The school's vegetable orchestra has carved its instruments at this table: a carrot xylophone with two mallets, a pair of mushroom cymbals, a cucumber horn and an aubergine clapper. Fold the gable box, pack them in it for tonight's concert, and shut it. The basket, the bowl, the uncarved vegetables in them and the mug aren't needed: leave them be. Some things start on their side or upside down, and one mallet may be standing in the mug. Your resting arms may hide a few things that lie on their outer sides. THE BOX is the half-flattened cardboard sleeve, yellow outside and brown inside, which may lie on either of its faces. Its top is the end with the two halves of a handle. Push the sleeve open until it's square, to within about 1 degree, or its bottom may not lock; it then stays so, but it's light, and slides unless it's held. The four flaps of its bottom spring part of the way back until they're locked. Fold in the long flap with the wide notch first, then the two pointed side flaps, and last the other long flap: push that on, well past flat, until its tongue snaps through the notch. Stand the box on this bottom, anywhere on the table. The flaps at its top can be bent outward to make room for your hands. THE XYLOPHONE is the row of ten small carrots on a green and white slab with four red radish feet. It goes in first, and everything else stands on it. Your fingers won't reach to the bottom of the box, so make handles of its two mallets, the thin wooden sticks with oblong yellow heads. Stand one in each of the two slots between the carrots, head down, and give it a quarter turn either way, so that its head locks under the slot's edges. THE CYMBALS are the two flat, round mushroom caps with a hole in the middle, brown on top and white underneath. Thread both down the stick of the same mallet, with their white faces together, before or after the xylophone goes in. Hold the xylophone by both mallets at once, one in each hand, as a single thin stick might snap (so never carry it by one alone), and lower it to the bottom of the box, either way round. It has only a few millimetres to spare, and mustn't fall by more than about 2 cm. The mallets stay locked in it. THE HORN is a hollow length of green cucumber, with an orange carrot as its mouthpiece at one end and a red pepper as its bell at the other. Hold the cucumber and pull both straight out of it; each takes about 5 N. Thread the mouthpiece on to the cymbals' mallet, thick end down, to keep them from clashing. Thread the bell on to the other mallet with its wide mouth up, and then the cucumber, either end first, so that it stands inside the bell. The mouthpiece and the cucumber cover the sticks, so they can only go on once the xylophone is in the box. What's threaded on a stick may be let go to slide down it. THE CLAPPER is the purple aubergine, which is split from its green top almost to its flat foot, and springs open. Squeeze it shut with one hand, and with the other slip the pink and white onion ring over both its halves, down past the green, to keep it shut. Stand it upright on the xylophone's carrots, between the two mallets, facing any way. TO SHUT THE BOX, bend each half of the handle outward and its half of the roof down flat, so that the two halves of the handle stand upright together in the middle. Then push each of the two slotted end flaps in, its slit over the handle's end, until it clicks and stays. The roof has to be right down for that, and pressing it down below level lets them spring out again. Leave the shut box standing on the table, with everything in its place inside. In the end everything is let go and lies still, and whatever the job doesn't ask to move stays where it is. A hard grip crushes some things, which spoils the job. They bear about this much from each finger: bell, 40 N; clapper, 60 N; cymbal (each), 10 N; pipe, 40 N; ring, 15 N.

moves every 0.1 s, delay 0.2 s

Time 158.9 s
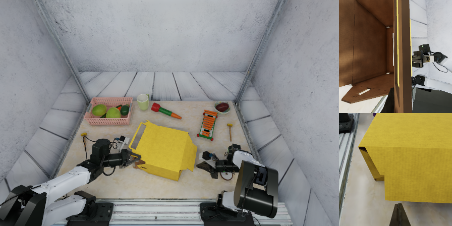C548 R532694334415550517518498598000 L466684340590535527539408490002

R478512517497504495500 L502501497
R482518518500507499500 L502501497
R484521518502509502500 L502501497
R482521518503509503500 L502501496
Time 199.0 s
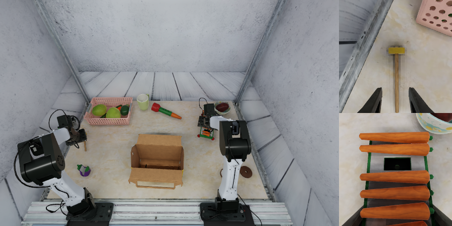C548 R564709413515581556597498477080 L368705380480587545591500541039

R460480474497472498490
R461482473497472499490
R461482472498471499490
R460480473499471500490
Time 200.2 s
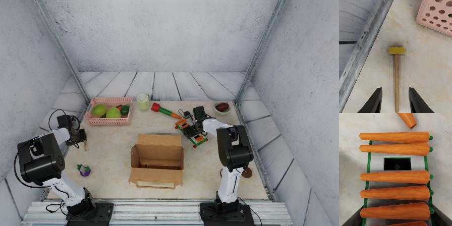C548 R531707395474588540582498558080 L368705380480587545591500541039

R449488496502470506490
R448492496501470506490
R448494494500470506490
R448493493501470507490
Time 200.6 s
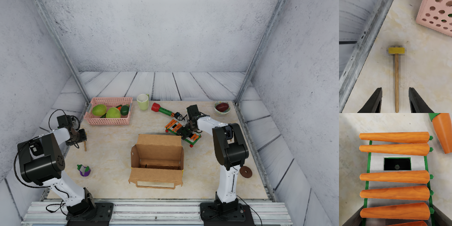C548 R517706395461586533562499578080 L368705380480587545591500541039

R448491492501469508490
R448490492501469509490
R448490491501470510490
R448490489501470511490
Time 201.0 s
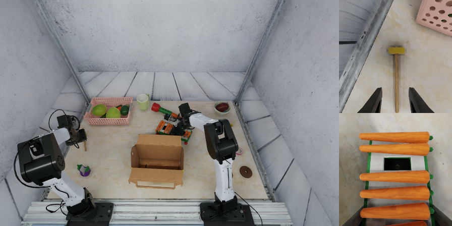C548 R503708397450584521538499593080 L368705380480587545591500541039

R451491487500472511490
R453492486499473510490
R467496485498481508490
R479499484497487507490
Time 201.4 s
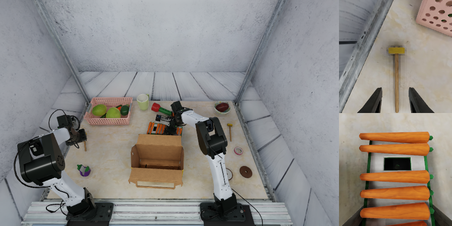C548 R489710399440580510512497599080 L368705380480587545591500541039

R489502482496492505490
R492505485496495504490
R493504486496496504514
R495504486495497503514
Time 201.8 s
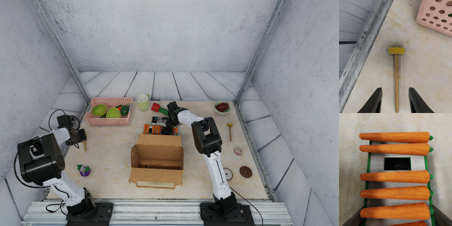C548 R484712398437577505503496600080 L368705380480587545591500541039

R496503485495498502512
R498505484493498501500
R499506482493499500500
R499506482492499500500
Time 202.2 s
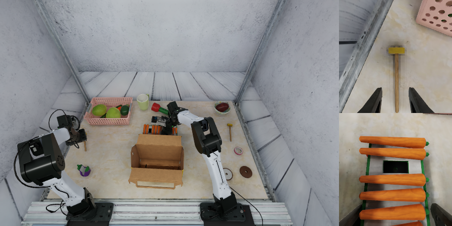C548 R483711399435576507502493600092 L368705380480587545591500541039

R516488484493499499500
R531466490495500500500
R528465493497500500500
R522467495
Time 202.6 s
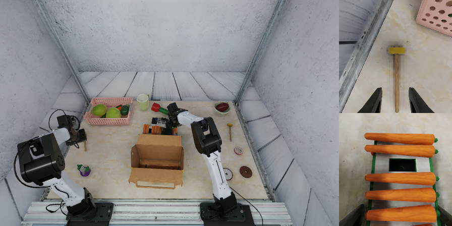C548 R485712396435576502500498600092 L368705380480587545591500541039

R510476496
R502483495
R500484496
R500484497
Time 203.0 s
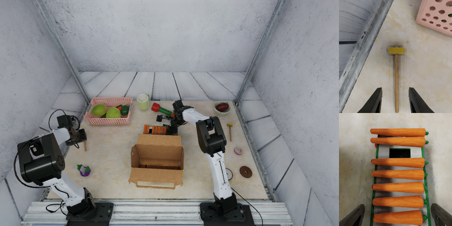C548 R491708396435576501502501600092 L368705380480587545591500541039

R500484499
R499487499
R499493500
hold
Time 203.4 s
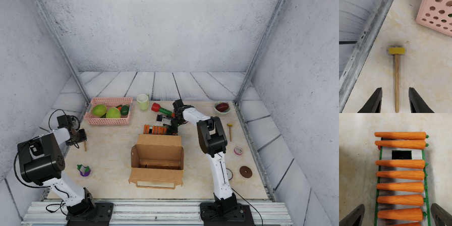C548 R491704395435576501502500600092 L368705380480587545591500541039

R500503500
R500503500
R500503501
R500503501
R500503500
R500503500
R500503501
R500503501
R500502501
R500502501 L497513509
R500502501 L495525517
R500502501 L493533522
R500502501 L492533523
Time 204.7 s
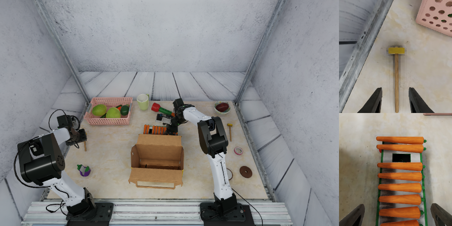C548 R491703395435576501501499600092 L368706381480587545591500541039

R500502501 L490523523
R500502501 L490511522504499501500
R500502501 L491507518504499501500
R500502501 L493505514503499501500
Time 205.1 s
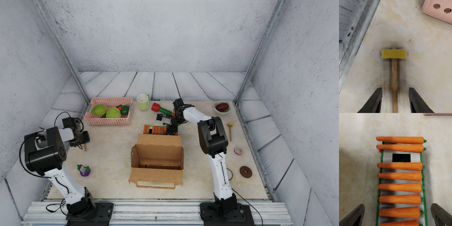C548 R491703395435576501501499600092 L367716384481588543592500540039

L495506511
L495506509501499500495
L496506508501499500495
L496505508501499500490
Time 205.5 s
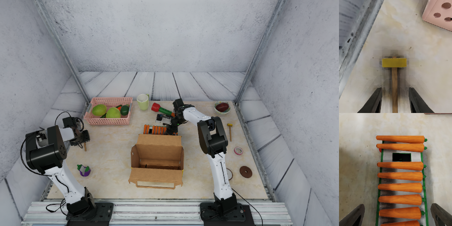C548 R491704395435576501501500600092 L366716386481587544592500540038

L496505507501499500490
L496506507501499500490
L497505506501499500495
L498503503
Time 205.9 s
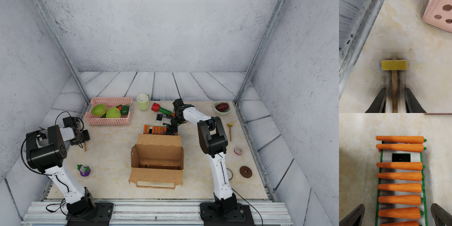C548 R491704395435576501501500600092 L366717387480587545592500540024

L499503501
L499503500
L500503500
L500503499499500499495
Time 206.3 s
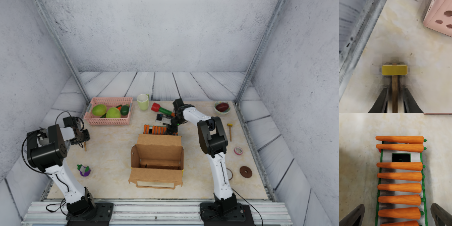C548 R491704395435576501501500600092 L365717388480586546591500541022

L501503498499500499495
L501503497499500499490
L501503497499500499491
L502503497499501499493
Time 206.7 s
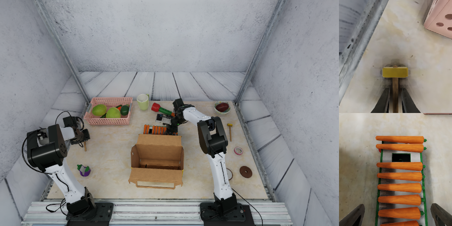C548 R491704395435576501501500600092 L365717389479586546591500541014

L502503497499501499495
L503503497499501499495
L503503497499501499495
L503503497499501499495
